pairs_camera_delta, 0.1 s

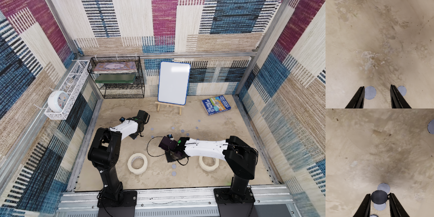R 57 289 875, -11 44 89, 96 -19 21, 24. L -201 156 983, -36 26 90, 55 -71 43, 39. Camera 908, -2 -63 -78

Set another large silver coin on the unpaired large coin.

R: position x=+8 y=+19 z=+18 rotation rx=-2.4 ry=+2.8 rz=-2.2 grip=-11 | L: position x=-1 y=+19 z=+13 rotation rx=-3.5 ry=-0.8 rz=+0.7 grip=+1
